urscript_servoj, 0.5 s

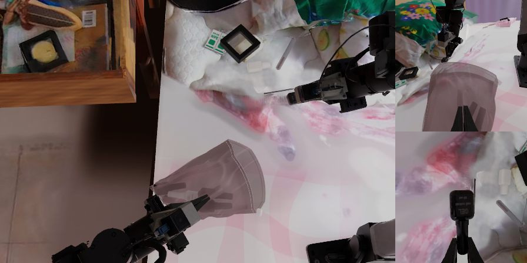R joints -10 98 63 -45 -27 -106, 337 -291 75, 22 42 -88, 96 8 28, 14. L joints -67 76 11 56 -1 8, 140 -13 150, 40 -90 -15, -91 -38 -14, 3. Camera 67 7 815, 29 -4 -96, -15 -99 0
servoj([-0.1705, 1.7118, 1.0927, -0.7845, -0.4665, -1.8476]) # right
rq_move(217) # right
servoj([-1.1707, 1.3227, 0.1858, 0.9847, -0.0148, 0.1441]) # left
rq_move(246) # left

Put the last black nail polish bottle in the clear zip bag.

servoj([0.0433, 1.3362, 0.9788, -1.0074, -0.3999, -1.4114]) # right
rq_move(255) # right
rq_move(255) # left
